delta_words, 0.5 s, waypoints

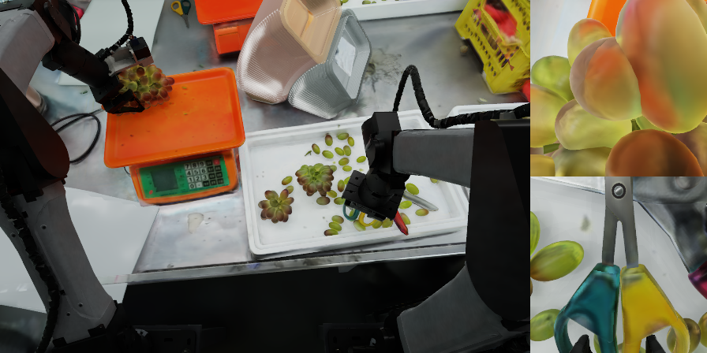R 182 613 213, -1 100 -1, 88 0 -47, 36. L -325 515 465, 27 92 27, 49 11 -87, 90. Camera 654, -4 90 43, 100 4 0

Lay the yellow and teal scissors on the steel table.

R right 0 close 3 L right 1 away 3 tipaway 0 close 2
